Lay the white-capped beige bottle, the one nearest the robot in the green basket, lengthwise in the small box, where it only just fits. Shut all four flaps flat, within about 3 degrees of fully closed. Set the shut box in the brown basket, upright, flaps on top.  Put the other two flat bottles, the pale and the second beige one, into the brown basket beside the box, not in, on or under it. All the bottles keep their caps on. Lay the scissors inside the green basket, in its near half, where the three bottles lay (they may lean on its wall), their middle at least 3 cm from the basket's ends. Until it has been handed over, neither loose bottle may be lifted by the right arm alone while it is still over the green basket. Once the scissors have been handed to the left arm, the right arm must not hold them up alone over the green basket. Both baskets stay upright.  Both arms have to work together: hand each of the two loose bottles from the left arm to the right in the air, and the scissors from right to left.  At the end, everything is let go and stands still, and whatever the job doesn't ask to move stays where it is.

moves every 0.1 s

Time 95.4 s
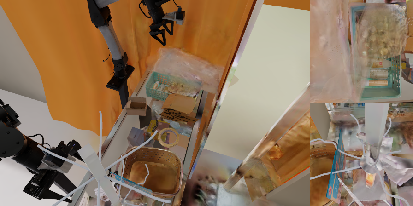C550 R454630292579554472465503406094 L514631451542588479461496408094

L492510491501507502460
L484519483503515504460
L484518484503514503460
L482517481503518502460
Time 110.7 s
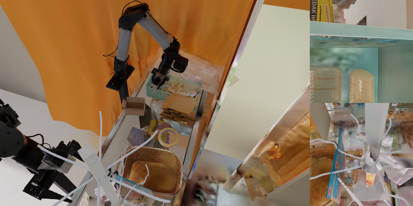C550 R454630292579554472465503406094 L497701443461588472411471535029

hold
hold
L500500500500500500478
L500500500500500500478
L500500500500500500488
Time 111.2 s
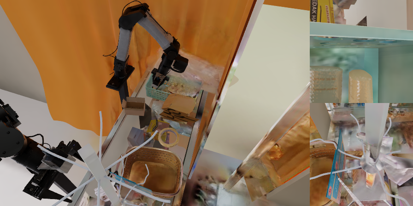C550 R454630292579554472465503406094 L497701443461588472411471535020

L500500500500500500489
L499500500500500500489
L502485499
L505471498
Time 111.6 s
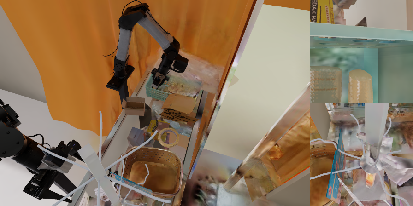C550 R454630292579554472465503406094 L497700443460588472411471535019

L507451498500496496490
L507435498500492492490
L500430497500486489490
L495431496500482489490
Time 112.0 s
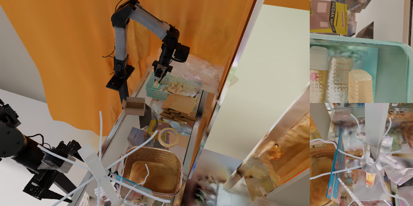C550 R454630292579554472465503406094 L501687442470590470407478530019

L489450491501477493490
L487466487502474496490
L487481483503472498490
L488491483503471499490
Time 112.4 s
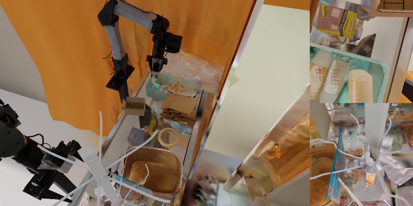C550 R454630292579554472465503406094 L496675437483593467402484507019

L492495483503469499490
L497496484504468497490
L500496485505467496490
L501496485505467495490
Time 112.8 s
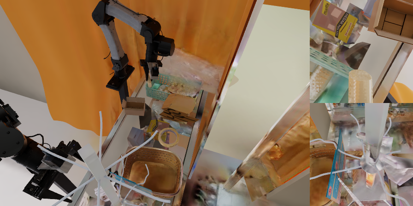C550 R454630292579554472465503406094 L489675431488594468404481480019

L502497485504467495490
L503497486504466494490
L504496486504466494490
L505495485504466493490
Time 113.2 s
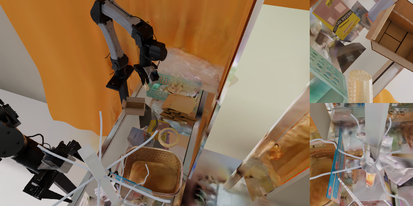C550 R454630292579554472465503406094 L485676426494596472411482458019

L506494485503465493490
L505495485503465493490
L506494485502465492490
L506494485502465492490
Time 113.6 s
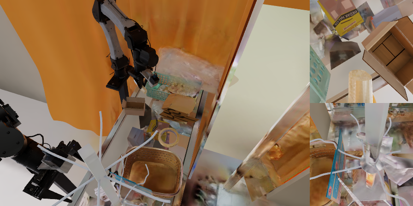C550 R454630292579554472465503406094 L481677420501598478425487435019

L506494484502465492490
L507494482502465492490
L508491480501465491490
L508489478501465491490
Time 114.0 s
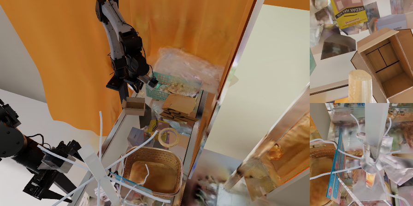C550 R454630292579554472465503406094 L477679414507599488449493414019

L508488480500467491490
L507489483500470491490
L508489487500473491490
L511489492499481491490
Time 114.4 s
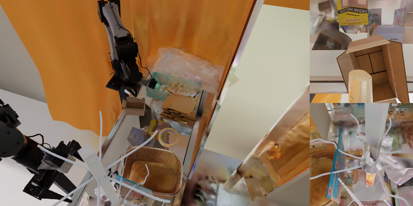C550 R454630292579554472465503406094 L475679409512599493471497404019

L511489493499484492490
L510489493499486492490
L509489490500487492490
L508490489500487492490
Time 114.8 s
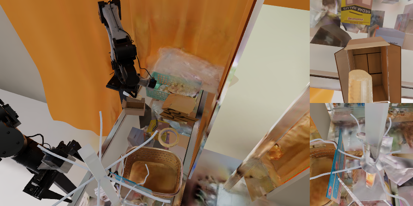C550 R454630292579554472465503406094 L474679407513599497483499402019

L508490490500487492490
L510490492499489492490
L511489495498492492490
L512489497498495492490
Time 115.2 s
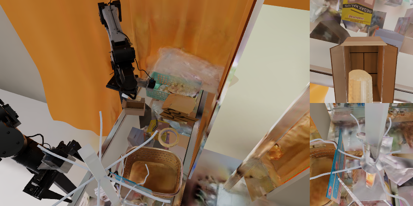C550 R454630292579554472465503406094 L473680405513599499491500400019

L513489497498497492490
L513489497498498492490
L512489497498499493490
L512489496498499493490
L512489497498499493490
L512489496498499492490
L512489496498499493490
L512489496498499493490
L512489496498499493490
L512489496498499493490
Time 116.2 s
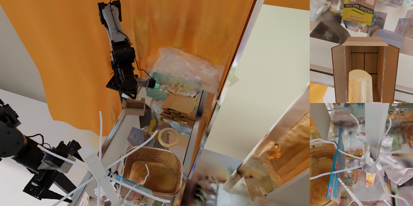C550 R454630292579554472465503406094 L474680405514599499493500400019

L512489496498499492490
L511490497499499493490
L508493499499500495490
L506495500500500496490
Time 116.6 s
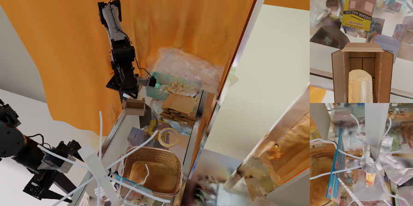C550 R454630292579554472465503406094 L475678404517598499493500400019

L505496500500500497490
L505496500499500497490
L505496499
L504496499
L504496499499500497490
L504496499
L505496499
L505496499
L505496499
L504508498499501499490
L505521497500501502490
L504530497
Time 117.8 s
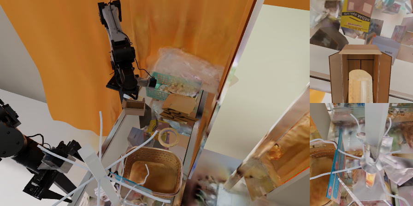C550 R454630292579554472465503406094 L476680404518598498493500400019

L503536499501501503490
L503532498
L504527496
L507520495497502497490
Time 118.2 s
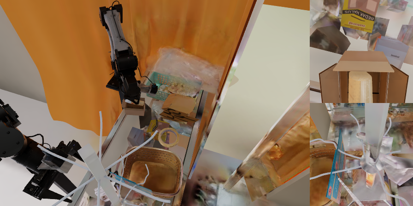C550 R454630292579554472465503406094 L477689404516599500493501400019

L508516496497502494490
L506512498498502491490
L505509498498501488490
L504507499498501486490
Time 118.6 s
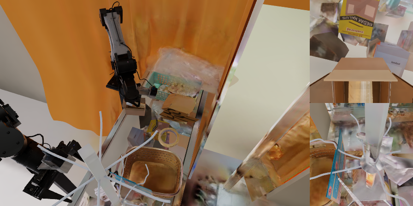C550 R454630292579554472465503406094 L478693404522598499491501400019

L504505499497500485490
L505506500497499486490
L506507499496498486490
L507508499496498489490
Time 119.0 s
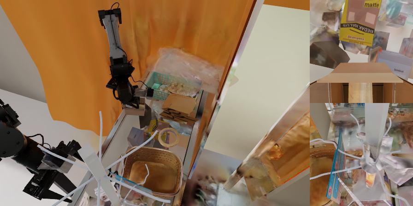C550 R454630292579554472465503406094 L477697404532595499490502400019

L507508499496498491490
L507508498497499493490
L505505499497499495490
L504507499498499496490
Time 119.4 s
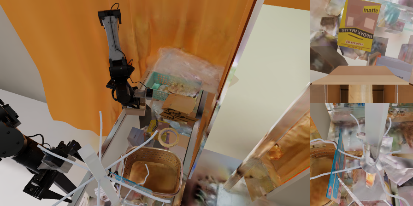C550 R454630292579554472465503406094 L478699404536593497491500400019

L503509501499499496490
L503511502500500496490
L503511503501500496490
L503509502501500497490
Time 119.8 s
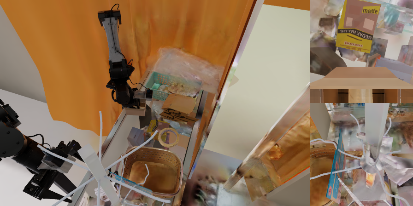C550 R454630292579554472465503406094 L478701404537593497492500400019

L503505502
L503504502
L502503503
L502503503
L502503504
L502503504
L502503504
L502503504
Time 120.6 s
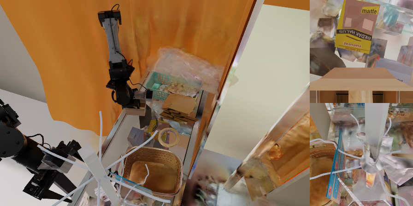C550 R454630292579554472465503406094 L478701403538592496492499400019

L502503504
L502503503
L502503503
L501503503
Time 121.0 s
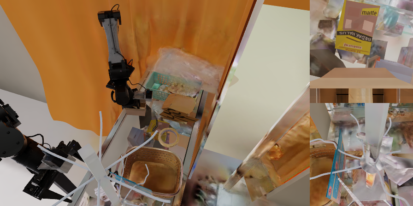C550 R454630292579554472465503406094 L478701403539592496491500400019

L501503503
L501503503
L501503503
L501503503
L501503503500500500514
L500503503500500500506
L500502502
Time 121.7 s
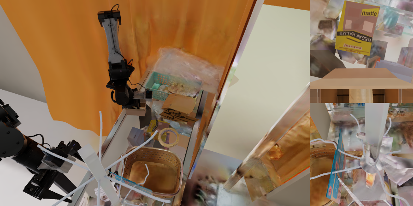C550 R454630292579554472465503406094 L478701403540592496491500400023

L500502502
L500502502
L500502502
L501487502501500502500
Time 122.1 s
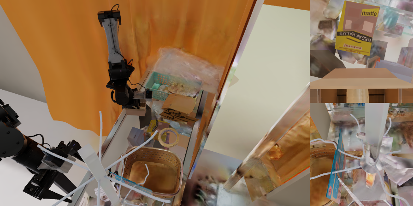C550 R454630292579554472465503406094 L478701403540592496491500400023

L502473502501500503500
L502473501500500503500
L502463500499500504500
L500458502500501506500
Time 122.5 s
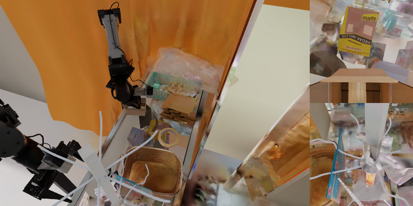C550 R454630292579554472465503406094 L480695403540592497492500400024

L499467502501502506500
L508471501501502507500
L516477503502502508500
L527483500501502508500
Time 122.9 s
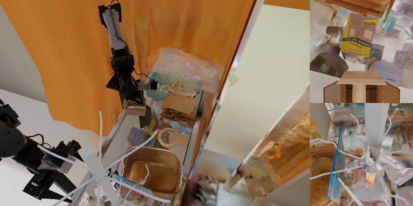C550 R454630292579554472465503406094 L483686403537593497494500400024

L532491496501503507500
L526507496501505507500
L521517495501506506500
L510522493499506505500
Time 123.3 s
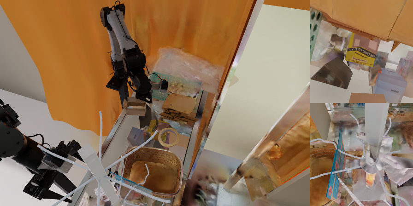C550 R454630292579554472465503406094 L494687404532595500495502400024

L503526491498505503500
L492518494498504503500
L485506495498503503500
L480497494497502502500
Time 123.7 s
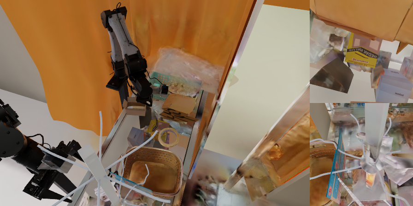C550 R454630292579554472465503406094 L493692404531595501492503400024

L476495495496501502500
L475498499497500502500
L476501502497499502500
L478505502497499502500
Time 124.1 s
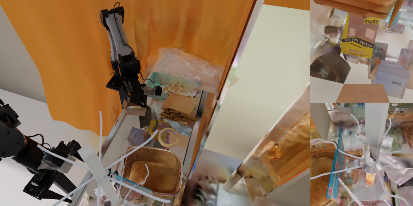C550 R454630292579554472465503406094 L486693404531595499490503401024

L479507502497498501500
L476492500496498499500
L470479500496499498500
L474476502497499498500
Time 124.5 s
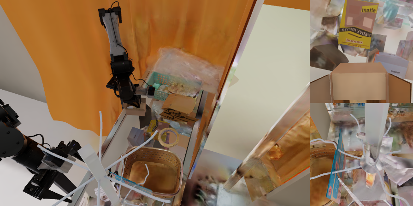C550 R454630292579554472465503406094 L477692403532595497488501401024

L474473505498497496500
L471472506498496495500
L475475505499497495500
R495503514500501501500 L474481505498497496500
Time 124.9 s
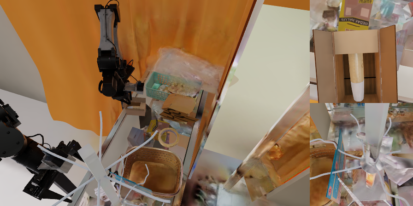C550 R454630292579554472465503406094 L467687404537593496487501401024

R490507527501501502500 L476487506498495497500
R484511539501502503500 L472491507498496497500
R484512526502504504500 L479492505498496498500
R485516523503508506500 L484498504498496498500
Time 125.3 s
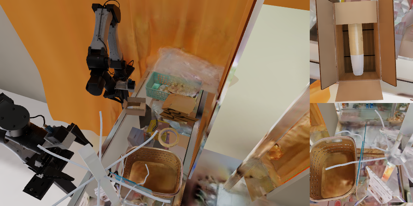C550 R451629305581553475470502405094 L459686405539592495487500401024

R487517523503510506500 L487503504499496498500
R487520533503509507500 L484508505499497497500
R486516517502511505500 L487509505501498498500
R489514511501516504500 L495514505501497499500
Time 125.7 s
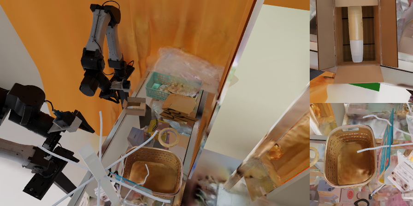C550 R450632318580557479473503404094 L454688405541591494488499401024

R492514512500519504500 L501517503501497500500
R496515527500515504500 L503522503
R496511512499516503500 L502517501
R498504507498519500500 L507507499
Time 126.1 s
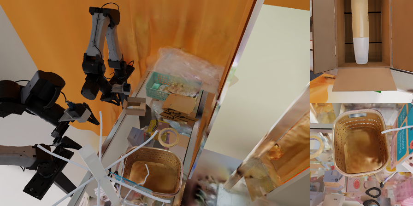C550 R450639329574563476468501405094 L454693406542591496490500401024

R500499510499520497500 L511498497
R503499525499516497500 L515495498
R502500514498514497500 L511494500
R502502513498515497500 L511493499
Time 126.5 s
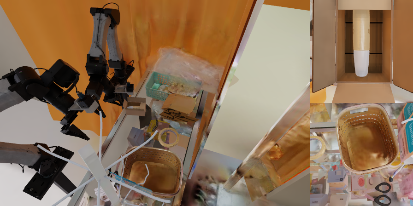C550 R452641340570564469460500408094 L458694406542591497492500400024

R501499516499514497500 L513492498
R504498526499513497500 L516491497
R503498517498510497500 L512491497
R502501515497511497500 L511493497
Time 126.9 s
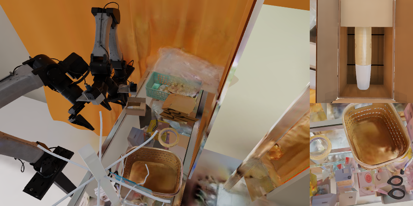C550 R454643350567565465453501412094 L462693406542591498493501400024

R502498518497510497500 L513496496
R506499529497510498500 L516497496
R504500519496508498500 L512498497
R500497503495506498500 L513502498
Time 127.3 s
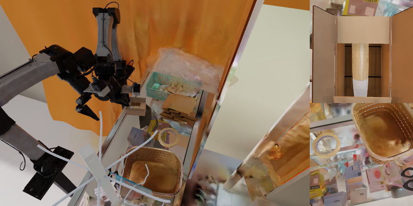C550 R456645361565566462447503415094 L466693405542591497493500400024

R496493490495504498500 L516506498
R497491489495503498500 L514497499500502502500
R498492490494502498500 L509487498500502504500
R498492491494501498500 L503481498500503506500
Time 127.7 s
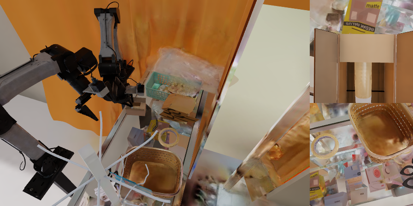C550 R456645360564566461445504417094 L470694405542591498493501400024

R498492491494501498500 L499481497499503506500
R499492491494500498500 L498481498499502506500
R498494491493500499500 L497481496498502506500
R498495491493500499500 L498481495498502506500
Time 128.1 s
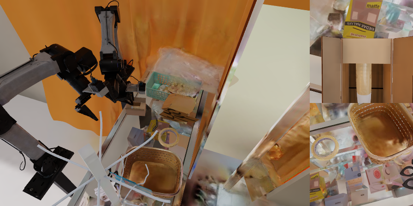C550 R456645360564565460444505417094 L471690405539592499492502400024

R498495492494500499500 L497482496498502507500
R498495492494500499500 L497483497498502507500
R498495492494500499500 L497483498498501506500
R498495492494500499500 L497484499499501506500
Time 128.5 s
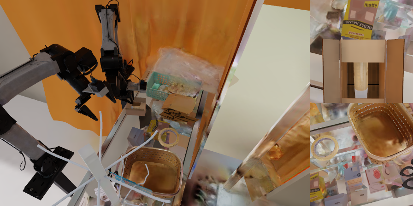C550 R456645360564565460444505417094 L471687405536593498492501400024

R498495492494500499500 L497487499499501505500
R498495492494500499500 L497490499499501504500
R498495493494500499500 L496492500499502504500
R499496495495500499500 L497492499498501503500
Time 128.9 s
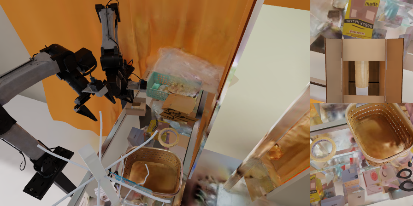C550 R456644359565564458444503417094 L471686405535594499492501400024

R499497496497500499500 L497492498498501503500
R500498498 L497492498498501503500
R500498498 L497492498498501503500
L497492498498501503500
L497492498498501503500
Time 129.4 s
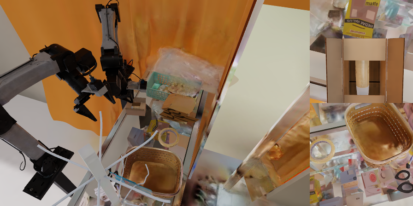C550 R456644358565563457444501417094 L471686405534594499492502400024

L497492498498501503500
L498493498498501503500
L499496499
hold
